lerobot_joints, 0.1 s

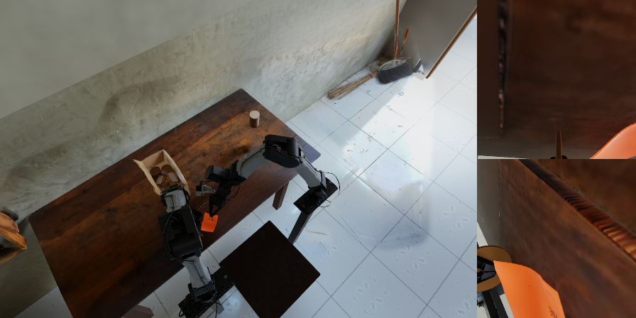R joints 46 125 70 -2 -46 40, 237 106 12, -25 77 -59, 21 -55 -81, 0. L joints -20 106 62 -66 12 -31, 205 199 28, -38 -9 -92, 23 -97 -1, 2. Camera -175 300 1147, 41 -35 -84, -65 -76 0
{"right_j1.pos": 46.0, "right_j2.pos": 124.6, "right_j3.pos": 69.6, "right_j4.pos": -2.4, "right_j5.pos": -45.8, "right_j6.pos": 39.8, "right_grip.pos": 0, "left_j1.pos": -19.5, "left_j2.pos": 105.8, "left_j3.pos": 62.4, "left_j4.pos": -66.4, "left_j5.pos": 12.4, "left_j6.pos": -31.3, "left_grip.pos": 2}

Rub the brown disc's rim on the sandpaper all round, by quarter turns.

{"right_j1.pos": 46.1, "right_j2.pos": 125.3, "right_j3.pos": 69.5, "right_j4.pos": -4.0, "right_j5.pos": -44.4, "right_j6.pos": 39.6, "right_grip.pos": 0, "left_j1.pos": -22.0, "left_j2.pos": 98.2, "left_j3.pos": 57.6, "left_j4.pos": -60.0, "left_j5.pos": 7.3, "left_j6.pos": -36.6, "left_grip.pos": 0}
